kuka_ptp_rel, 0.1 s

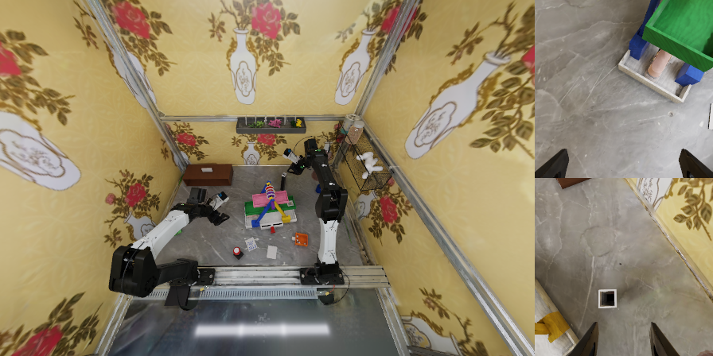R joints 4 127 127 -63 -28 -49, 519 -191 214, 39 50 -77, 84 -53 8, 44. L joints -10 72 46 -35 24 33, 280 189 132, 38 -48 -79, -76 -65 2, 90. Camera -134 -53 893, 65 0 -76, 0 -100 -1

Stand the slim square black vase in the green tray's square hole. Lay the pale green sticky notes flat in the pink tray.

R: PTP_REL {A1 0.05, A2 -0.19, A3 -0.36, A4 0.22, A5 0.14, A6 0.06}
R: GRIP(44.2)
L: PTP_REL {A1 2.28, A2 -1.96, A3 -2.02, A4 0.38, A5 -0.74, A6 -1.20}
L: GRIP(89.5)
